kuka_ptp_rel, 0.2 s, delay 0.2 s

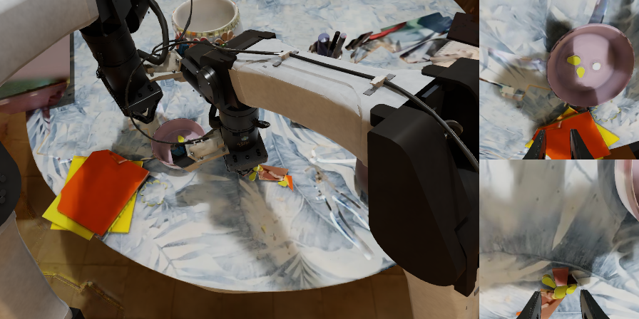R joints 41 125 100 -66 0 -67, 314 19 47, -1 -1 -100, 95 31 -2, 36. L joints -8 115 99 -74 0 44, 377 195 108, -1 0 -100, -79 -61 1, 23. Camera 54 6 556, 46 3 -89, 3 -100 -1

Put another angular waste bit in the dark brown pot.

R: PTP_REL {A1 -0.01, A2 -0.06, A3 -0.07, A4 0.00, A5 0.00, A6 -0.02}
R: GRIP(35.5)
L: GRIP(22.8)
